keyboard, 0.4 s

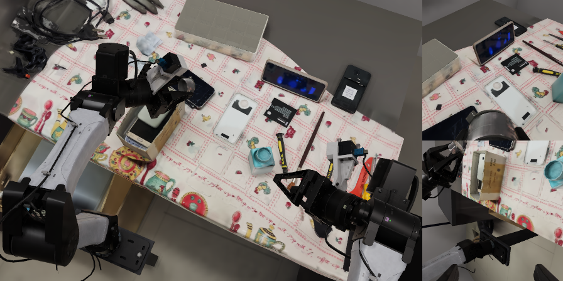R 145 764 178, -67 57 48, 57 81 -17, 65. L -60 834 416, 81 48 34, 37 2 -93, 39. Camera 1026, 0 94 33, 100 0 0

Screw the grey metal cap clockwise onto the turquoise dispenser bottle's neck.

R> a19 f6 w2 i1 q2 j7 x1 L> d27 r14 s37 e8 l8 x4
